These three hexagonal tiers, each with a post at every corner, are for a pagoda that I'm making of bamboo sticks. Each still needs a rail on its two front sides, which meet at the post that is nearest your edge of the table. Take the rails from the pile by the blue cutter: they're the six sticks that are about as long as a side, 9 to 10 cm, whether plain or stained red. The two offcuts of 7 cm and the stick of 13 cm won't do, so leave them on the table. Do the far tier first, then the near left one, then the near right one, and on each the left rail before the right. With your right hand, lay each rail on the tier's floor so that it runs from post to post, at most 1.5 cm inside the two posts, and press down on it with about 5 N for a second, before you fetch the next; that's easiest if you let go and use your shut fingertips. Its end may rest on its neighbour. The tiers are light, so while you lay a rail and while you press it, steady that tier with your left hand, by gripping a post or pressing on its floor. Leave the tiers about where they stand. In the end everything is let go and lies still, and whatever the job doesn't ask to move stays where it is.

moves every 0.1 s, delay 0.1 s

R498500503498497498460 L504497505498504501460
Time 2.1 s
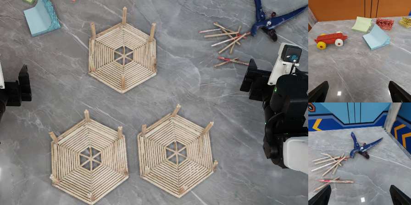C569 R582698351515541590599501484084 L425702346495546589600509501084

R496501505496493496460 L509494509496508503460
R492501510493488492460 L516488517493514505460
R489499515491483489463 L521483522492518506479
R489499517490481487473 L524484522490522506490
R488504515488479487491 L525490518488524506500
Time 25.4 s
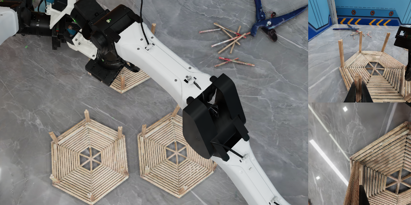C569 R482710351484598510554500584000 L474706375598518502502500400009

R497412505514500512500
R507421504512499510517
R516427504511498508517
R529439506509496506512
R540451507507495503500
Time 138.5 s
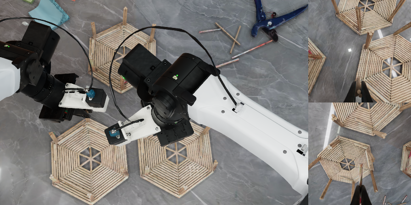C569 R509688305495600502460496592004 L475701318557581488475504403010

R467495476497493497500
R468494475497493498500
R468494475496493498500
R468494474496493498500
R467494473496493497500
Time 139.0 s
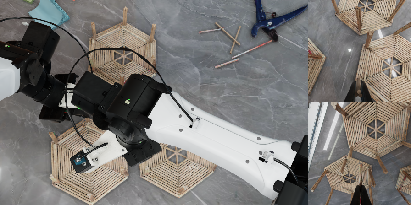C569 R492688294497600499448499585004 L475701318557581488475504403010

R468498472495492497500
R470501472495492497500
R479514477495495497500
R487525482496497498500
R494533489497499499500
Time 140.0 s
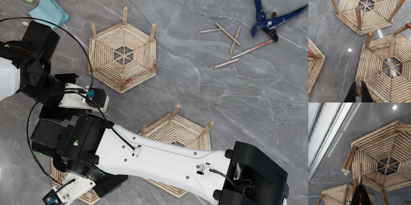C569 R483705284502600496440504580004 L475701318557581488475504403010

R494514497
R495512497
R496509497
R497508497
R498508497
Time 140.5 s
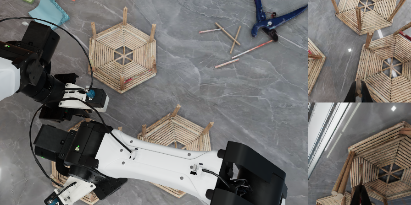C569 R482709283500600496440503580004 L475701318557581488475504403010

R499510496
R500510495
R499507496
R498504497
R498501497
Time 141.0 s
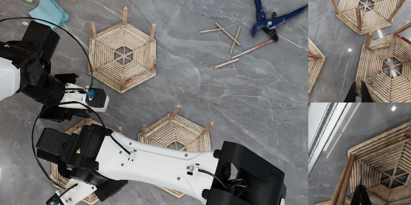C569 R482712283500600496439503580004 L475701318557581488475504403010

R499501497
R499501497
R499501497
R500501497
R499499498
R499497499
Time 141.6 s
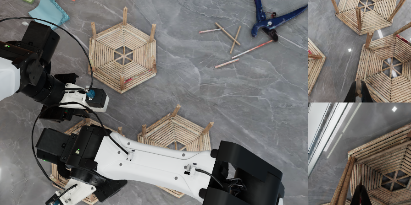C569 R482713282500600495440504580004 L475701318557581488475504403010

R500497499
R500498500
hold
hold
hold
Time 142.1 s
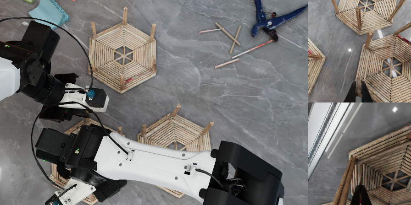C569 R482712282500600494440505580004 L475701318557581488475504403010

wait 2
R501503500
R501507500500500498500
R502511499499500497500
R503513499499500496500
R503512499499500497500
R503510499499500497500
R502508499
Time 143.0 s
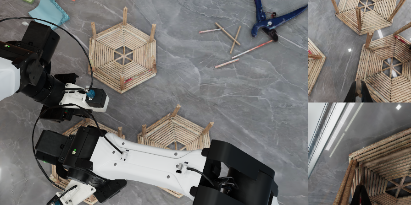C569 R482716282504600493440508580004 L475701318557581488475504403010

R503509499
R503508499
R503509499
R503509499
R503508499
R503508499500500498514
R503508499500500498509
R502507500
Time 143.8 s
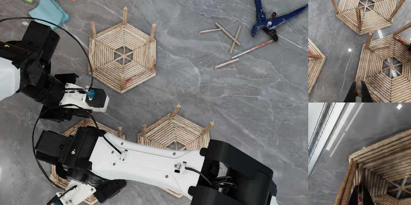C569 R483717282505600493440509579015 L475701318557581488475504403010

R501503500
R502503500
R502503499
R502503499
R500493500500500501500
R498484501501500503500
R497481501501500503500
R497479502502500504500
R497479502502500504500
R497479502502500504500
R497479502502500504500
R497479502502500504500
R497481502501500504500
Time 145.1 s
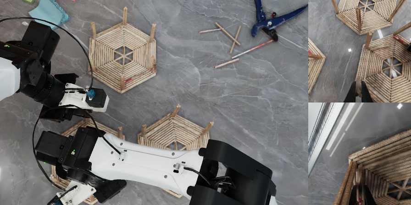C569 R483715282504600493440507580013 L475701318557581488475504403010

R497487501
R498495501
R498499501
R500505500500500499500
R501509500499500498500
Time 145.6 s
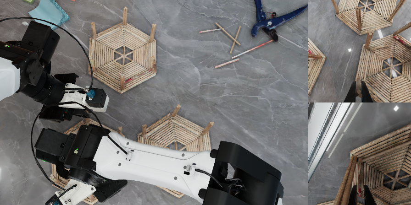C569 R482712282502600494440506580013 L475701318557581488475504403010

R501510500
R501513500499500497487
R502516500498500496487
R502516499498500496500
R504519499498500495500
R506520499498500494500
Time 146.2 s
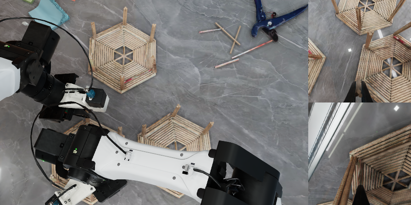C569 R482713282502600494440506580000 L475701318557581488475504403010

R505519499498500495500
R505517499498500495500
R504515499499500496500
R504514499499500496500
R504514499499500496500
R504514499499500496500
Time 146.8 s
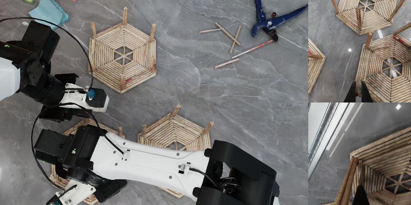C569 R483715282505600493440508580000 L475701318557581488475504403010

R503512499499500497500
R503509500
R504510499499500497500
R504510499
R504510499
R504509500
R504509499
R504509499
R503509500
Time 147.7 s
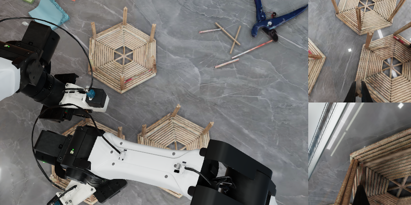C569 R483716282506600493440509580000 L475701318557581488475504403010

R503509500
R504509499
R504509499
R504509499
R504509500
R504509500
R503509499
R503509499
R503509499
R500499501501500501500 L500500500500500500490
R496488502502500504500
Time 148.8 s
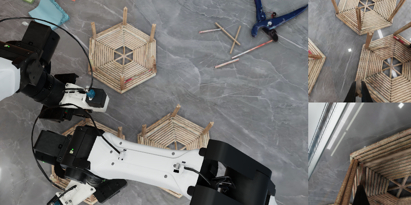C569 R483716282506600493440510579000 L475701318557581488475504403010

R495480502503500507500
R493471503503500509500
R493457503503500509500
R493443503503500509500
R494444502503500508500
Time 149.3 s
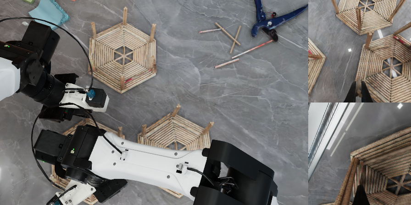C569 R482710282503600494440507580000 L475701318557581488475504403010

R497439502503500507500
R504439501502501505500
R506442501502501504500
R516445505502504504517
R526448509502507503517
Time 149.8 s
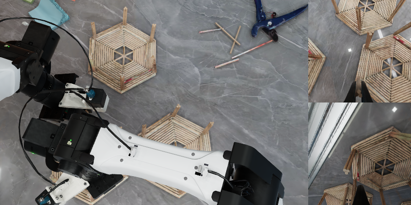C569 R481697283501600494440505580004 L475701318557581488475504403010

R536457516503512503513
R541466521503515503500
R544476522504516503500
R543482521504515503500
R540485522505515504500
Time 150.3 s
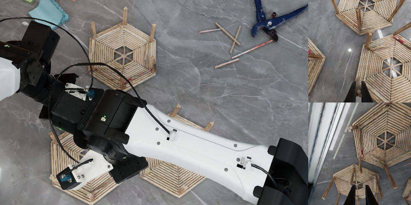C569 R496691290503600494455506589017 L475701318557581488475504403010

R537485523506515505500
R535485526506515506500
R534485527507515506500
R532486529507515506500
R532488529507515505500
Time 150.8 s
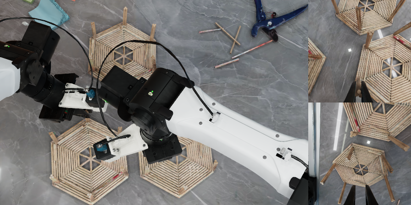C569 R513691300503600495474505596017 L475701318557581488475504403009

R530489531507515505500 L497493501500500500525
R530490533508515505500 L494486501500500500525
R528491535508515505500 L492475502500501500519
R526491536509514505500 L490466503
R524492538509514505500 L503465505
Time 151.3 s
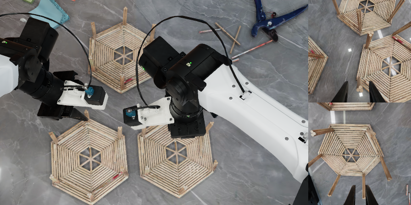C569 R526692314502600498497502600017 L474695320557581489475505403033

R522494539508513505500 L517469504499502499500
R520496541508513504500 L530480503498502499500
R518499544507513503500 L537491502496502499500
R515498547508513504500 L540502502493501499500
R514496549509513504500 L540505505493500499500
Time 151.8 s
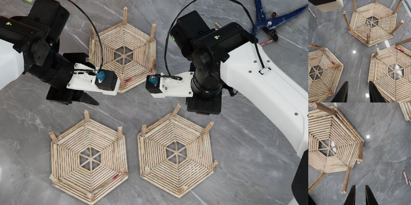C569 R535696327501600499514501599017 L485687323558580489470509405033

R514495549509514504500 L541503506494500498500
R514495549509514503500 L542501505496500498500
R515495548509515503500 L544500504496500497500
R516495547508515503500 L544501502496500497500
R517495548508515503500 L544504501496500497500
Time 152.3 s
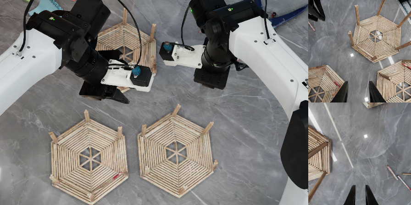C569 R541699343499600503532498595017 L501688325559579484467506406033

R517495549508515503500 L544506499496500497500
R518495548508515502500 L541512498496500497500
R518494547508515502500 L539516498496500497500
R518494546508515502500 L530517499497499498500
R519494545507516502500 L523515501498499498500
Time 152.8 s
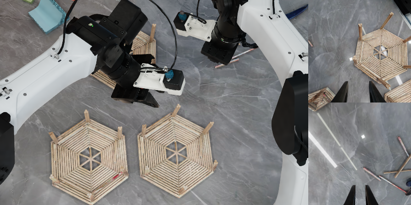C569 R548703361499600507550495587017 L516692323561577480465504406033

R520495543506516502500 L515508502
R521495542506516501500 L509505504
R520495539505515501500 L507504503
R519494534505514501500 L506504502
R515492527504512501500 L505505502
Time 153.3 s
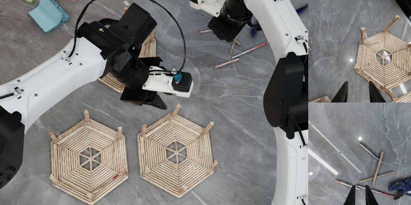C569 R555707378499599512565492576017 L518693323562576481466505406033

R513495519503510500500 L505505502
R510496515503508500500 L504504501
R509498512503506500500 L503502500
R508497512503505500500 L502499500
R508494512504505500500
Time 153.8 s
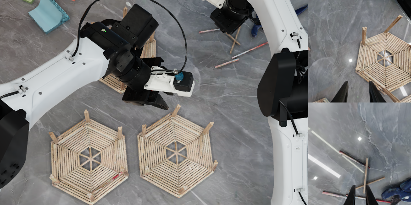C569 R557711383499599511571493570017 L519694324562576481466504406033

R507491511505504500500
R506491508504503500500
R506493508505502500500
R505495509505502500500
R506497509505502500500
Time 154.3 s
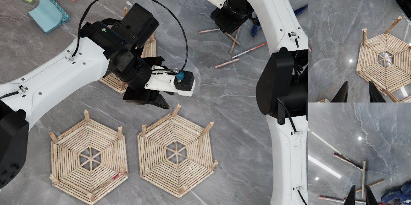C569 R558713384500599510572493569017 L519694324562576481466504406033

R505493510505502500500
R505491509505502500500
R505490509505502500500
R505489509505502500500
R505489509505502500500
R505489509505502500500
R504489509505501500500
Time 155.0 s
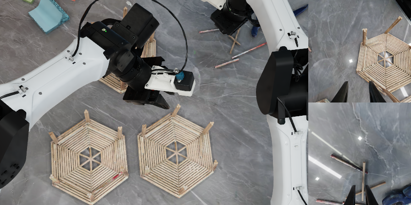C569 R559714384500599511573493568017 L519694324562576481466504406033

R502490507505501500500
R500490505504500500500
R499491503
R499492500
R499492500
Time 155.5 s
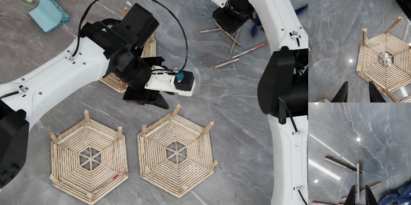C569 R560714386500599513574491567017 L519694324562576481466504406033

R499492499
R499493499
R499495499
R499498499
R499502499
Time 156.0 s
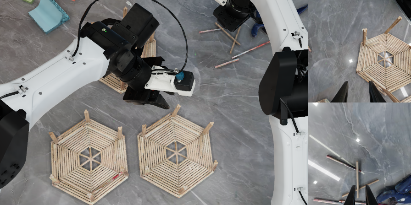C569 R560711386500599515574490567017 L519694324562576481466504406033

R499503499
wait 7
R500506500499500500500 L505506498
R500510500498500500500 L509510496
R500513499 L514515495
R500516499497500500500 L515517495
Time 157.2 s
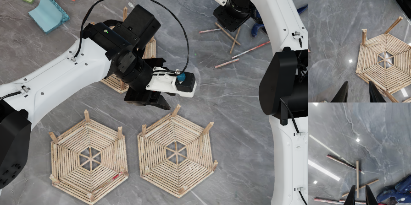C569 R560711386500599515574490567017 L522696323562576479465503406033

R499517498496500500500 L512515497
R500520497495500500500 L509514500
R500522497495500500500 L508511501
R500521496495500500500 L507510501
R499521495495500500500 L504508501
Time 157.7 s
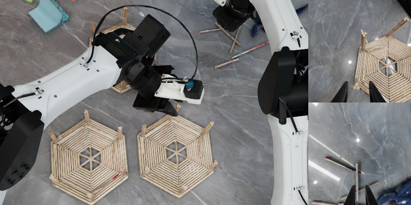C569 R560713386500599514574490567017 L525699321563575479465503406033

R499522495495500500500 L502507502
R500523494494500500500 L501506502
R500524494494500500500 L500505502
R500521495495500500500 L500505502
R499515496496500500500 L500505502
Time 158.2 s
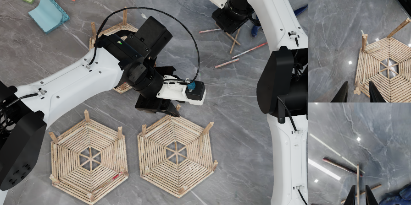C569 R560716386500599512574492567017 L526700321563575479465503406033

R499513496497500500500 L500505502
R500513496497500500500 L500503501
R500513496497500500500 L500502500
R500513496496500500500
R500512496496500500495 L500500500500500500495
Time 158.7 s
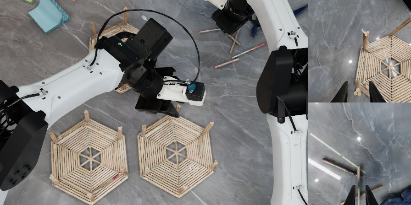C569 R560716386500599512574492567016 L526701322562576481466504406032

R500511497497500500495 L500499500500500500495
R500509496497500500495 L500499500500500500495
R500504497498500500495 L500499500500500500495
R500502498499500500495 L500499500500500500495
R500502498499500500495 L500499500500500500495
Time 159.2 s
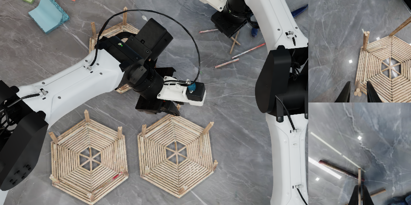C569 R560718385501600510574493567004 L526701322562576481466504406023

R500502499499500500495 L500499500500500500495
L500499500500500500495
L500499500500500500495
L500499500500500500495
R499501499499500500508 L500499500500500500495
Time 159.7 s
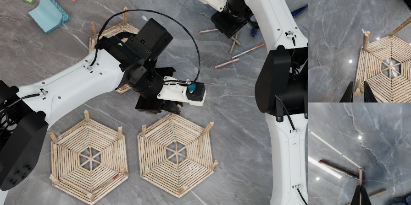C569 R560718385501600510574493567004 L526701322562576481466504406014

L500499500500500500495
L500499500500500500495
L500499500500500500495
L500500500500500500495
L500500500500500500495
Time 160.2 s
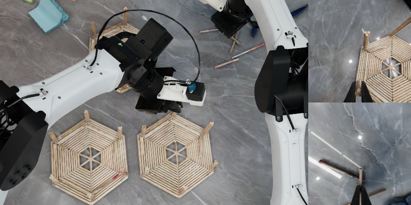C569 R560718385501600509574493567004 L526701322562576481466504406010

L500499500500500500495
L500500500500500500508
hold
hold
hold
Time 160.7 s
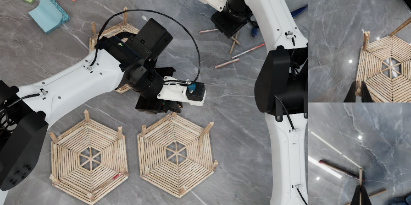C569 R560718385501600509574493567004 L526701322562576481466504406010

R500494501502500501500
R500486502503500501500
R499475504506500501500
R499464506508500501500
R499449505510500502500
R499435504512500502500
R501428495513497502500
R503429486513495502500
R506444474510493501500
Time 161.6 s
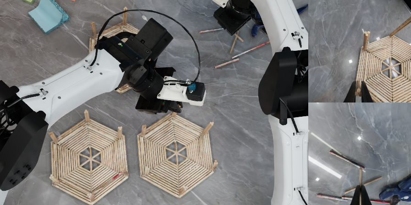C569 R560706379500599511572493569004 L526701322562576481466504406010

R508457473510492501500
R509468472510491501500
R510472473510490501500
R510471475511489501500
R509470476511489501500
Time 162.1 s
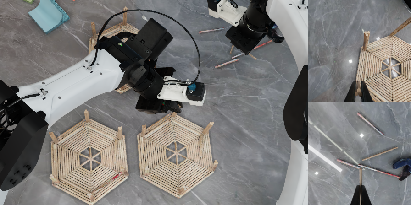C569 R564702363499600508567495574004 L526701322562576481466504406010

R508471474511489501500
R508473472510489500500
R508474470509489500500
R509475470509489500500
R509477469508489501500
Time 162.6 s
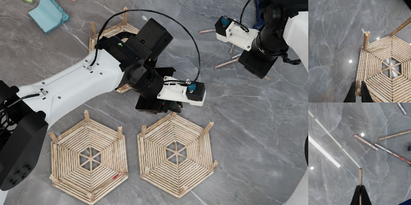C569 R568698347498600508558494581004 L526701322562576481466504406010

R510478467508489500500
R509479466507489500500
R509480465507489500500
R509481464506489500500
R510483461505489500500
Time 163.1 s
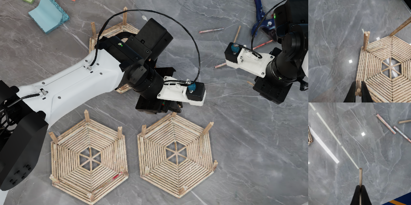C569 R572694330497600509548493588004 L526701322562576481466504406010

R507484459504489500500
R504485457503489500500
R498486457502489500500
R493487456502490500500
R484489458501492501500
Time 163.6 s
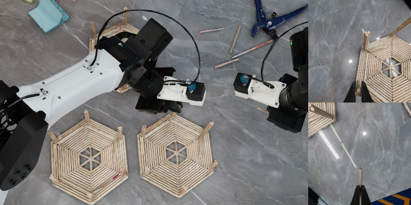C569 R574691315497600508540494592004 L526701322562576481466504406010

R476490460501494501500
R468492467501497501500
R464494471500501502500
R462495478500505502500
R462495482501508502500
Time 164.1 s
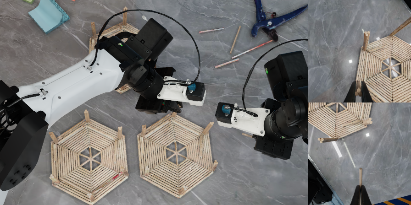C569 R561689302496600504530497595004 L526701322562576481466504406010

R461495486502510502500
R461495490502511502500
R461494493502512502500
R460492497503512502500
R458491498504512503500
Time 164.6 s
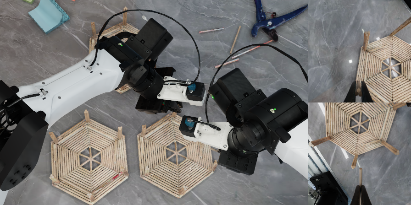C569 R544690294497600500535501594004 L526701322562576481466504406010

R457490498505512503500
R456490499505512504500
R455490500505511505500
R455494501505511506500
R455498500506510506500
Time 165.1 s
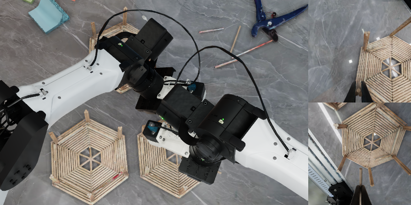C569 R527690289499600498542502591004 L526701322562576481466504406010

R462511501507509508500
R469520504508507510500
R478528506508506511500
R482530507508504510500
R482522509508502510500
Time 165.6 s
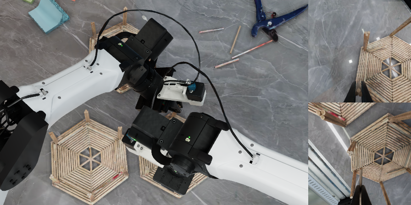C569 R520702286496600499548502588004 L526701322562576481466504406010

R481516510508501510500
R482512510508501510500
R485511508507501509500
R487509507507501508500
R488505508506501508500
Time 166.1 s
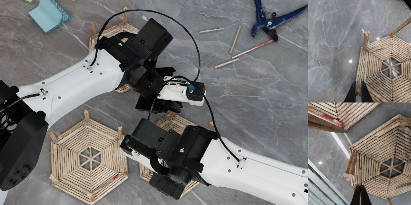C569 R518709287493600502548502588004 L526701322562576481466504406010

R489501508506500507500
R490501507506500506500
R491502506505500505500
R492504504505500505500
R493504505505500505500
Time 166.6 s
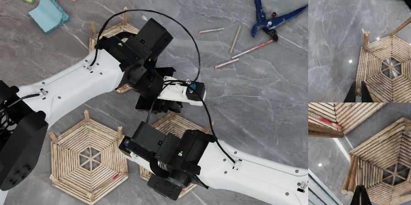C569 R517712287491600502548502588004 L526701322562576481466504406010

R493501505505500505500
R492497506505500505500
R492495506505500505500
R493495506505500505500
R494495506505501504500
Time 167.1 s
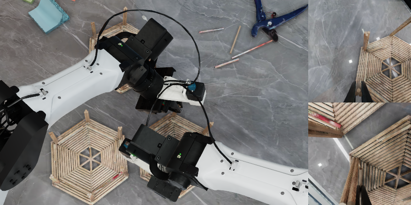C569 R517713286491600503548502588004 L526701322562576481466504406010

R494495506505501504500
R495495505504500504500
R496495504503500503500
R497494503502500503500
R498495502
